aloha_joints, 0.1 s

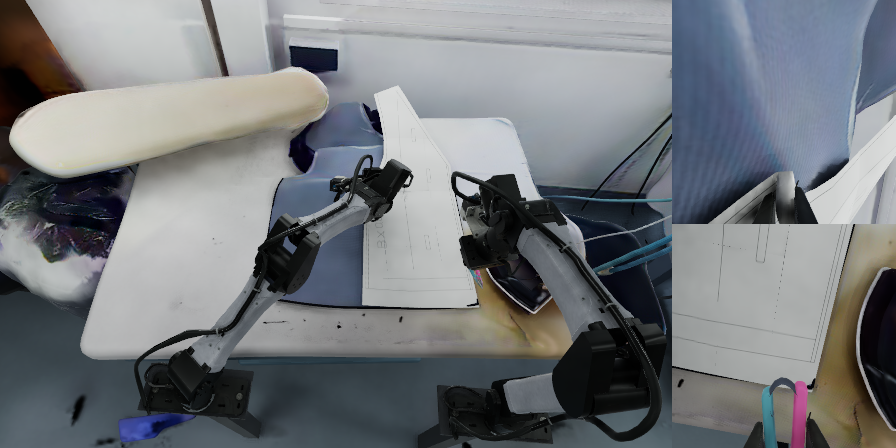R joints 11 83 70 -65 -1 -5, 284 -249 151, 21 6 -98, 28 -96 0, 22. L joints -39 159 137 -22 -38 -116, 581 -31 39, 83 12 -54, 54 -1 84, 9. Camera -143 19 934, 53 3 -84, 7 -100 1
[-0.678, 2.771, 2.384, -0.382, -0.656, -2.018, 0.10, 0.198, 1.452, 1.225, -1.136, -0.018, -0.080, 0.24]

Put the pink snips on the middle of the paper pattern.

[-0.685, 2.768, 2.419, -0.387, -0.676, -2.018, 0.00, 0.198, 1.452, 1.225, -1.136, -0.018, -0.080, 0.00]
